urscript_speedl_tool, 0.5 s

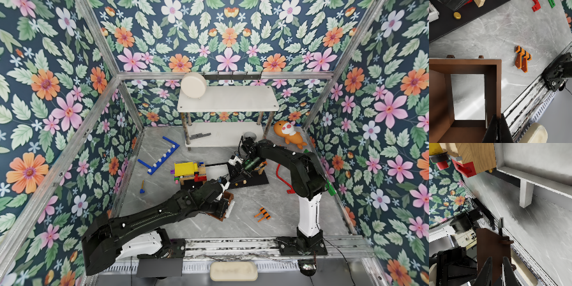R 89 785 397, -72 53 -45, 60 80 -2, 12. L 51 763 261, 62 76 18, 73 -48 -49, 4. Camera 908, 0 78 63, 100 0 0

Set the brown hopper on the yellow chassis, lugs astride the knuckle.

speedl(in_tool([-0.003, -0.003, -0.001, 0.01, 0.00, 0.00]), a=5) # right
rq_move(222) # right
speedl(in_tool([0.000, -0.001, 0.002, 0.00, 0.01, 0.00]), a=5) # left
rq_move(255) # left
